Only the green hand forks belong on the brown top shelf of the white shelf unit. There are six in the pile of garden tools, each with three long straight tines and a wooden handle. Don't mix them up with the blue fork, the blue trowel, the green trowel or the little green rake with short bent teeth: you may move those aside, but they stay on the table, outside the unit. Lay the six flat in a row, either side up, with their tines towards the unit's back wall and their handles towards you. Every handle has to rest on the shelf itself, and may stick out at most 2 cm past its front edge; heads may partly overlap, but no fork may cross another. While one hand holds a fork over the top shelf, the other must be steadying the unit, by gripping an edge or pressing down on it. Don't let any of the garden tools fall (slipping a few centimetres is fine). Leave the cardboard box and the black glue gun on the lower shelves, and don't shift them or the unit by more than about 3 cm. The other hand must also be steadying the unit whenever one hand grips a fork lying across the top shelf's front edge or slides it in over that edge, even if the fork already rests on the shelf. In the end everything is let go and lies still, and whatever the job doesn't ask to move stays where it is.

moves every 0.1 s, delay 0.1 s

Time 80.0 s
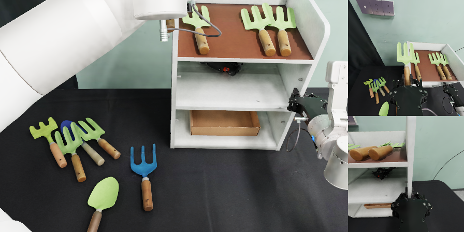C547 R582628393500521598600500501011e622641266 L503573388504555584600490501021e437563293

L528500507
L538503507500502500490
L534510510499502500490
L530518512497500500490
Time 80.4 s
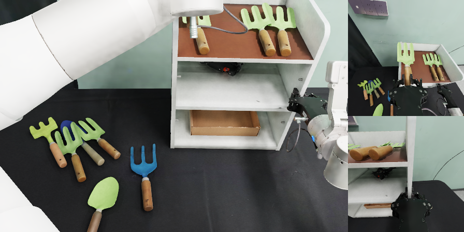C547 R582628393500521598600500501011e622641266 L514573390505555584600490500021e443559299

L529524512496499500490e523494519
L518514507e513491510
L513515508498500501490
L514519511497499501490
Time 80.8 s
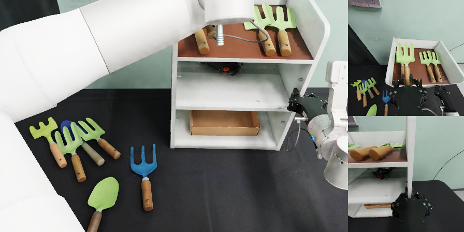C547 R582628393500521598600500501011e622641266 L523580393505558581600490501021e450558305

L516524510496499501490
L513519508496499500490
L507510505
L504510505497500500490
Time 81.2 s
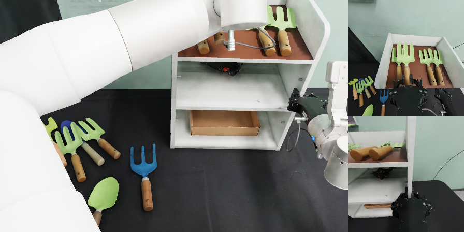C547 R582628393500521598600500501011e622641266 L528588398503562579600491503021e456559310

L502511505496500500490
L501512505496500500490e505497502
L501509504497500500490e504496502
L500506504497500500490
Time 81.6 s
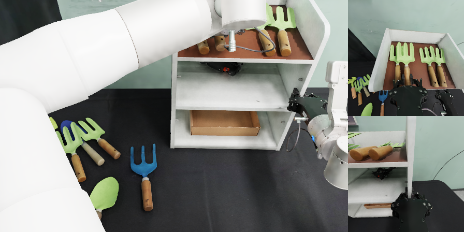C547 R582628393500521598600500501011e622641266 L529592399504566575600491503021e458559311

L501505504
L501506504497500500490
L501508503497500500490
L501505503
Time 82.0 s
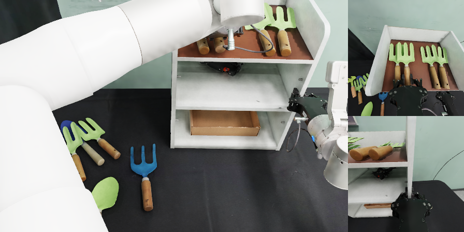C547 R582628393500521598600500501011e622641266 L529595401504569573600491503021e459559311

L501502501
hold
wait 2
L501500500500500501514
L500499500500500501508
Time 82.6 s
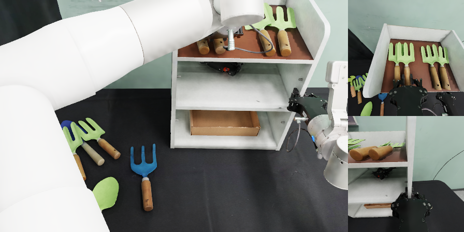C547 R582628393500521598600500501011e622641266 L529595401504569572600491504021e460559312

L500499500500500500507
L499499500
L497484487504501499500
L496469474509501498500
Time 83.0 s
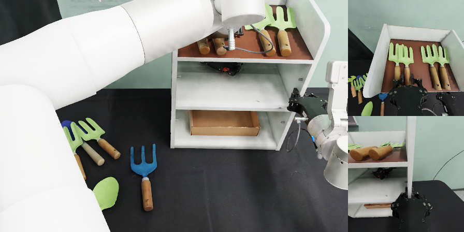C547 R582628393500521598600500501011e622641266 L529595400504569573600491503029e459559311

L489478469509501498500
L483497469506502498500
L479507469504501497500
L487505481
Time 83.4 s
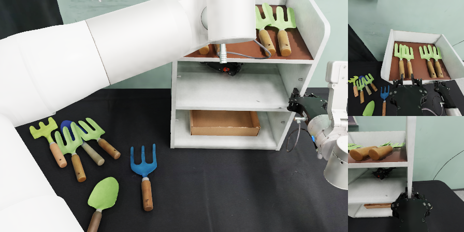C547 R582628393500521598600500501011e622641266 L524589389507561579599488501029e449559304

L484508486501499499500
L477512485501498499500
L471517482501497499500
L482512489
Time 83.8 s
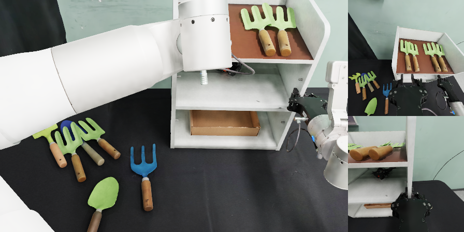C547 R582628393500521598600500501011e622641266 L516592382507558581599486502029e440562297

L481514492500497500500
L475516492500496500500e486501481
L469522490499496500500e483503476
L479512494
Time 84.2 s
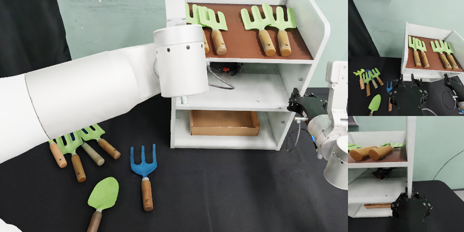C547 R582628393500521598600500501011e622641266 L507598379503558581599486506029e434565289

L479513495499496501500
L475517495499495501500
L469523494499495501500
L481515495499497500500
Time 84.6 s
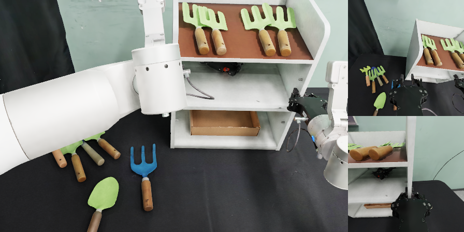C547 R582628393500521598600500501011e622641266 L497603377498558581598487512029e430566283

L481516495498496500500
L476519496499496500500
L469525496499495501500
L480517496499496500500
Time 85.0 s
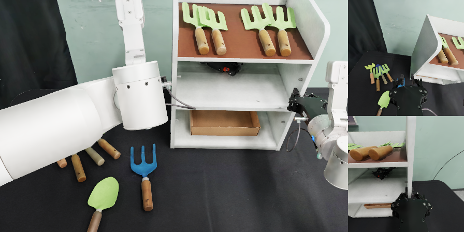C547 R582628393500521598600500501011e622641266 L490609376494558581598487516029e428568278

L482517496498497500500
L477521497498496500500
L470527495498495501500
L481518496499497501500
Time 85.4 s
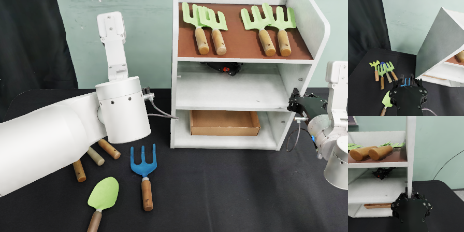C547 R582628393500521598600500501011e622641266 L479617375489560580597488522029e425571272

L482519496498497500500
L478522497499496500500
L471528495498494501500
L482519496498497500500
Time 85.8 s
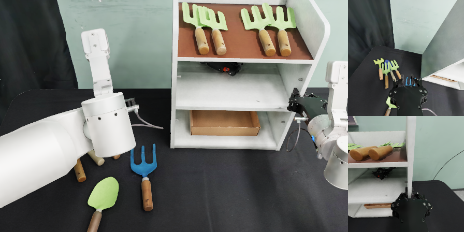C547 R582628393500521598600500501011e622641266 L471625374485560578596489527029e424572268

L483519496498497500500
L479524496499496500500
L475531494498496500500
L484521495498497500500
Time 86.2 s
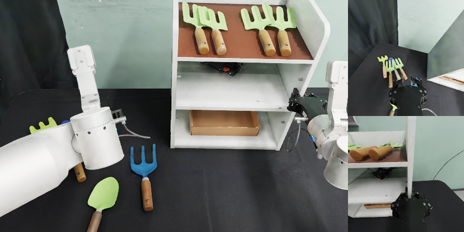C547 R582628393500521598600500501011e622641266 L463634372481562577594489531029e423573265

L484520495499497501500
L482525495499497501500
L477534492498496500500
L485522495
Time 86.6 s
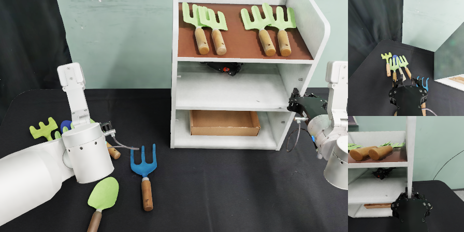C547 R582628393500521598600500501011e622641266 L456643371478562575593490535029e423574263

L486522494498498500500
L484526495499498500500
L481532492498497500500
L488523494
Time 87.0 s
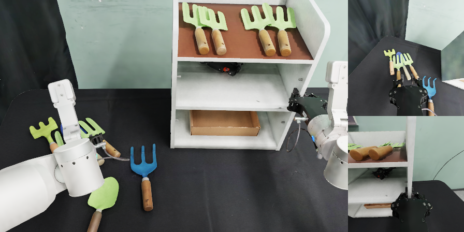C547 R582628393500521598600500501011e622641266 L451651370476563574592490538029e423575263

L492518496
L493517497500499500500
L492518495
L494514496499499500500
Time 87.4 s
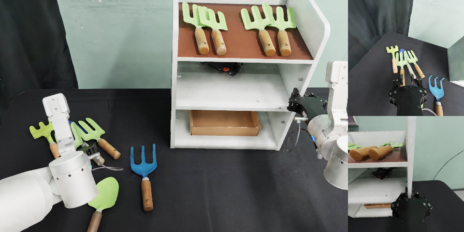C547 R582628393500521598600500501011e622641266 L446659368475564573591491540029e423577263

L495512497
L497510498
L497509497
L497507498499499500500
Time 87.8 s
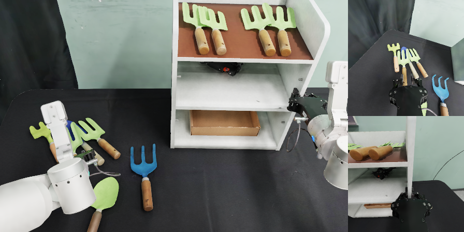C547 R582628393500521598600500501011e622641266 L444664367474564572591491541029e424577264

L497507498
L497507498
L498506498
L500503499
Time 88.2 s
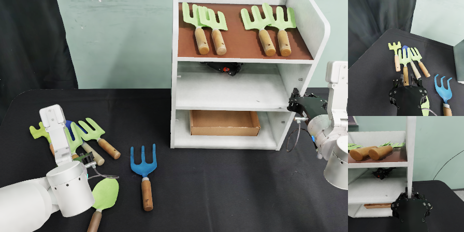C547 R582628393500521598600500501011e622641266 L443666366473565571590491542029e424578264

hold
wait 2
L498510504500500500507
L497518507500500500507
L496520507499499500505
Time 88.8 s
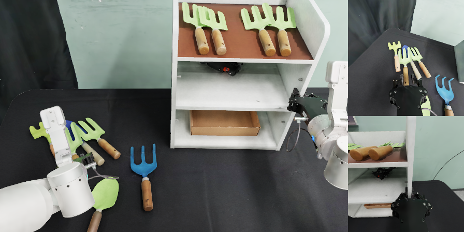C547 R582628393500521598600500501011e622641266 L442668367473564572590491542033e424579266

L498512503
L499509503
L499510503
L499510502
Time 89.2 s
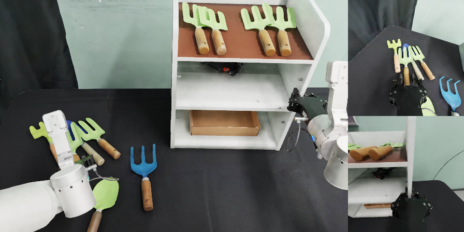C547 R582628393500521598600500501011e622641266 L442673369473565571590491542035e425581270

L499509501
L499508501
L499508502
L499508502
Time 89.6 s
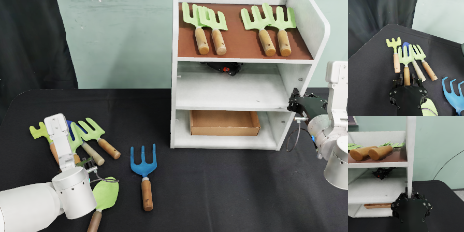C547 R582628393500521598600500501011e622641266 L441677370473565571590491543035e426582272

L499506501
L500504500
hold
hold
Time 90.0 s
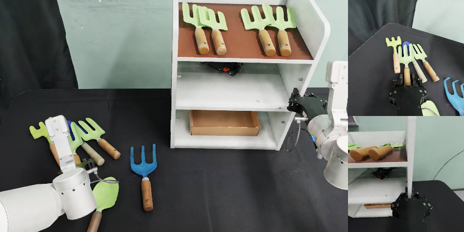C547 R582628393500521598600500501011e622641266 L441678371473565571590491542035e427583273

hold
hold
L500500500500500500464
L500500500500500500464
L500500500500500500476
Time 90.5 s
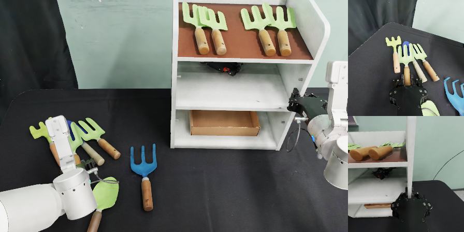C547 R582628393500521598600500501011e622641266 L441679371473565571590491543024e427583273

L500500500500500500480
L500500500500500500480
L500500500500500500480
L504491502
L508482504
L508460505
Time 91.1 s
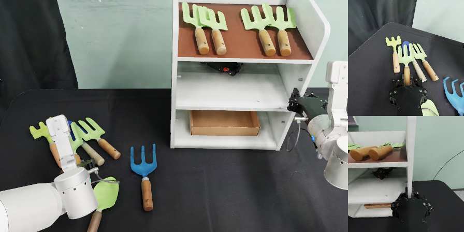C547 R582628393500521598600500501011e622641266 L442677370473565570590492543021e427582272

L504445505
L501460505
L500483504
L500498500
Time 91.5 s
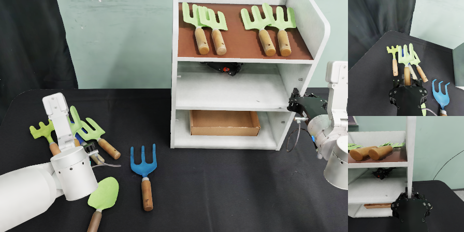C547 R582628393500521598600500501011e622641266 L444663372473565571590491543021e425578268

L500498500
hold
L499498501
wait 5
L510480506502502500490
L520459511503503501490
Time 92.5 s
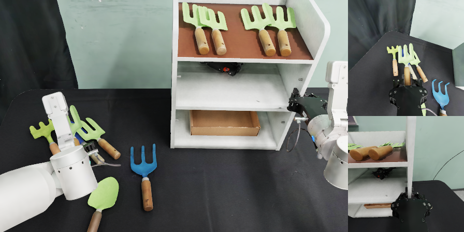C547 R582628393500521598600500501011e622641266 L444661372473565571590491542021e424577268

L526446515504503501490
L527446514504503500490
L526446513504504500490
L525446512505504501490
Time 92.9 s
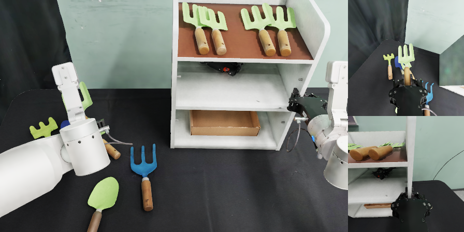C547 R582628393500521598600500501011e622641266 L453642376475562574592491538021e424574268

L525446511505504501490
L528447510504505500490
L528446510504505501490
L528445510505505501490e503497511
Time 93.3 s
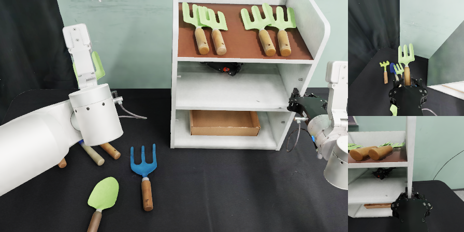C547 R582628393500521598600500501011e622641266 L463622380478558578594490533021e425572269

L529446509505505501490e504497513
L530449508504505500490
L533450508504506501490
L533448508504506501490
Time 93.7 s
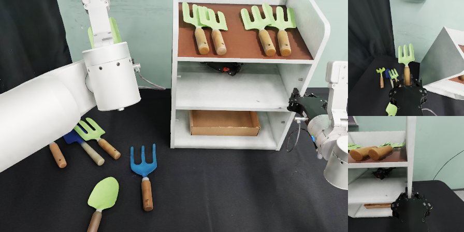C547 R582628393500521598600500501011e622641266 L474601383483554582596490526021e426569275

L535451508504506501490
L537452509504506501490
L542457509503507501490
L545460509503507501490
